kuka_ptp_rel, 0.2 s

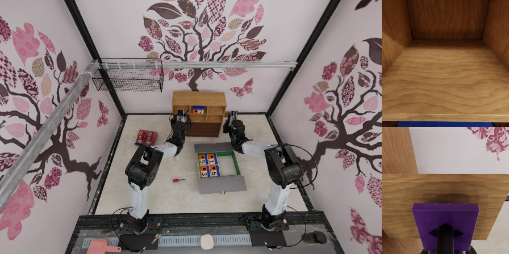R joints 17 110 62 31 17 6, 533 -188 163, 96 -1 -28, -1 -100 -1, 31. L joints -27 115 68 42 -24 -3, 539 111 198, 100 -4 -8, -4 -100 0, 72. Camera -112 77 890, 64 -2 -77, -2 -100 1

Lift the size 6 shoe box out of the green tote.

R: GRIP(22.2)
L: PTP_REL {A1 -0.01, A2 -0.06, A3 0.06, A4 -0.12, A5 -0.01, A6 0.00}
L: GRIP(71.7)
